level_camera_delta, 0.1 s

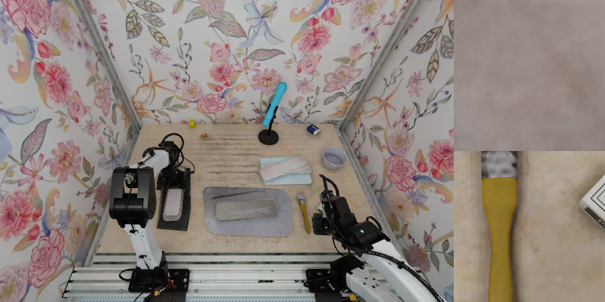R 340 781 307, 2 85 52, 100 0 -4, 39. L -232 829 467, -1 100 0, 100 1 2, 75. Camera 863, 0 77 64, 100 1 0

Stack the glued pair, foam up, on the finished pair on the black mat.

R500500500500500500499 L500507497498501499516
